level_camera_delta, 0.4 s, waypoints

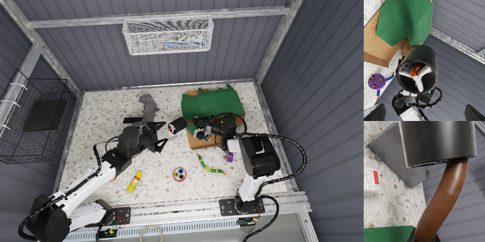R 50 825 486, -89 10 45, 12 -89 44, 15. L -87 738 380, 71 34 62, -5 -85 53, 83. Camera 962, -1 86 51, 100 1 0

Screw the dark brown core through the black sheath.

R508483494512498501485 L508499493499502499499
